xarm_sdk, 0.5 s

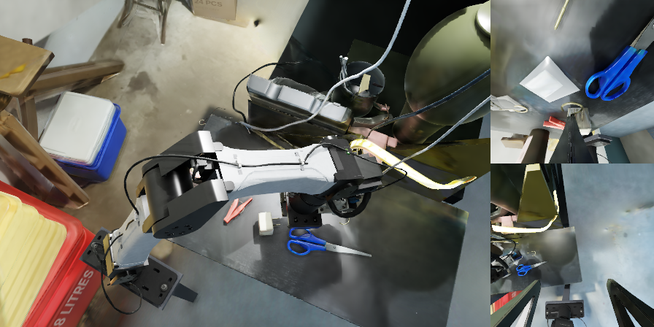R 273 -313 309, 48 -3 -88, -3 -100 1, 92. L 249 19 49, -11 18 -98, -85 -53 0, 2. Camera 25 -6 814, 34 19 -92, 48 -88 -1
right.set_servo_cartesian([272.5, -313.1, 308.9, 179.2, -28.6, -1.4])
right.set_gripper_position(850)
left.set_servo_cartesian([249.5, 18.9, 49.0, -179.9, 12.5, -57.9])
left.set_gripper_position(15)

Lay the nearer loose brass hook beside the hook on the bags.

right.set_servo_cartesian([272.5, -313.1, 309.0, 179.2, -28.6, -1.4])
left.set_servo_cartesian([269.0, 52.2, 50.4, -178.7, 11.7, -77.0])
left.set_gripper_position(0)
